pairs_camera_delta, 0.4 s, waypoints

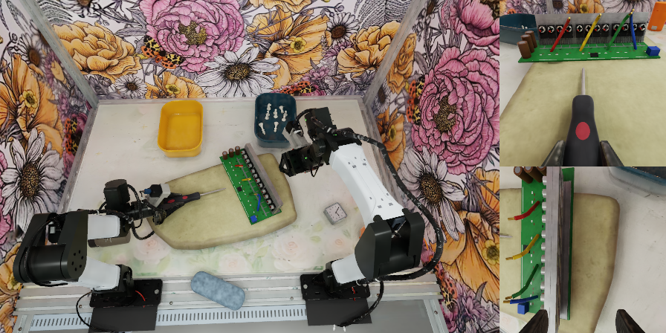R 121 -2 860, -40 23 89, 86 -24 45, 55. L -223 107 905, 89 -19 41, 38 81 -45, 26. Camera 919, 1 -50 -86

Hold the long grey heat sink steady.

R: position x=+0 y=+0 z=+0 rotation rx=+0.0 ry=+0.0 rz=-0.1 grip=+1 | L: position x=-5 y=-1 z=+7 rotation rx=-1.1 ry=-3.1 rz=-1.3 grip=-3
